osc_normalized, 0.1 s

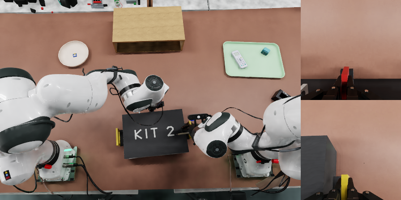R 130 -197 81, 43 4 -90, 9 -100 0, 12. L 229 9 77, 1 2 -100, 5 -100 -2, 11. Camera -57 17 1048, 33 0 -94, -2 -100 0

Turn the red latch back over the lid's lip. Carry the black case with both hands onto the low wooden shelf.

[0.000, 0.000, 0.000, 0.000, 0.000, 0.000, 1.00, 0.006, 0.000, 0.002, -0.002, 0.000, 0.003, 0.33]
